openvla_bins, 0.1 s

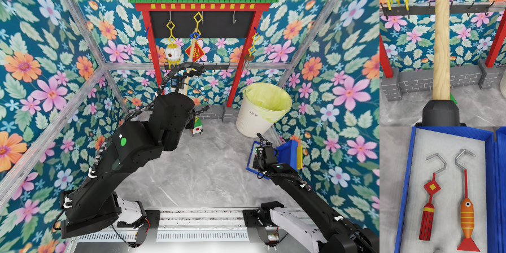R 411 197 731, 41 7 91, 89 18 -42, 31. L -23 -71 445, 17 -55 82, 99 11 -12, 24. Camera 799, 0 -62 -78

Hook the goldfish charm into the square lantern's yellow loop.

129 128 128 127 129 129 86 128 127 128 128 128 128 0
